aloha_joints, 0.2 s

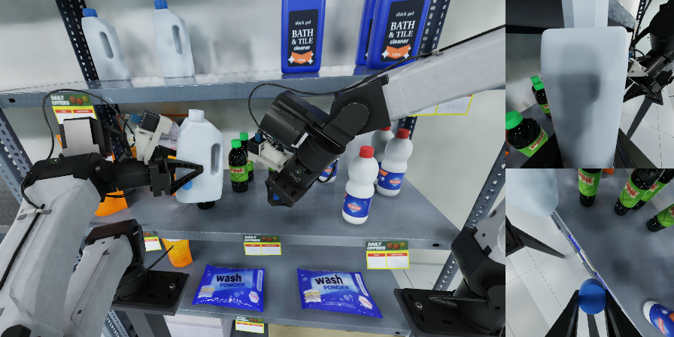R joints 74 82 59 -36 16 12, 140 19 153, 41 41 -82, 82 -56 13, 33. L joints 25 8 23 -45 76 32, 140 194 230, 59 -80 -12, -81 -59 -3, 51. Camera -255 11 420, 89 13 -45, 12 -99 -5
[0.430, 0.139, 0.394, -0.782, 1.332, 0.550, 0.55, 1.298, 1.422, 1.031, -0.625, 0.281, 0.202, 0.35]

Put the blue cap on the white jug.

[0.338, 0.395, 0.312, -0.693, 1.407, 0.808, 0.11, 1.320, 1.365, 1.083, -0.669, 0.215, 0.114, 0.00]
